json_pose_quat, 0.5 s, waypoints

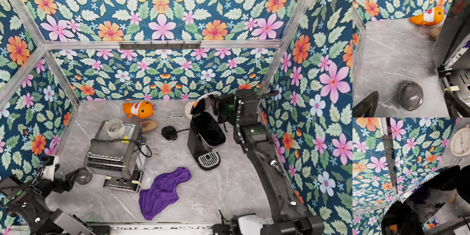R 396 -203 377, 87 38 -32, -31 -9 -95, 0. L 221 392 153, 85 -24 -47, -26 -97 1, 90. Camera -114 -62 904, 63 0 -78, -1 -100 -1
{"right": {"position": [0.396, -0.203, 0.377], "rotation": [0.495, -0.669, 0.459, -0.310], "gripper": 0.000}, "left": {"position": [0.221, 0.392, 0.153], "rotation": [0.074, 0.850, -0.109, 0.510], "gripper": 0.090}}

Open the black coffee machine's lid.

{"right": {"position": [0.410, -0.196, 0.394], "rotation": [0.482, -0.677, 0.455, -0.320]}, "left": {"position": [0.221, 0.393, 0.153], "gripper": 0.091}}
